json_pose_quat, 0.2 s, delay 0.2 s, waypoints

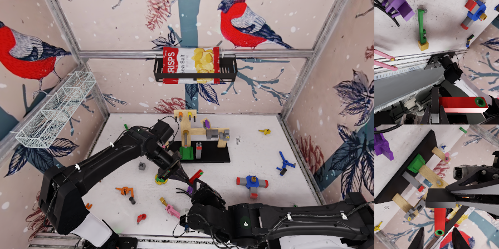R 161 -28 218, 87 32 -38, 10 64 76, 30. L 187 22 203, -29 -70 -65, 48 -70 54, 8. Camera -120 -6 802, 70 4 -72, 3 -100 -2
{"right": {"position": [0.161, -0.028, 0.218], "rotation": [0.442, 0.253, 0.790, 0.341], "gripper": 0.030}, "left": {"position": [0.187, 0.022, 0.203], "rotation": [0.347, 0.891, 0.177, -0.234], "gripper": 0.008}}

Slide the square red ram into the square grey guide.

{"right": {"position": [0.163, -0.104, 0.264], "rotation": [0.299, 0.564, 0.684, 0.352], "gripper": 0.048}, "left": {"position": [0.241, 0.007, 0.152], "rotation": [0.269, 0.960, 0.071, 0.041], "gripper": 0.000}}
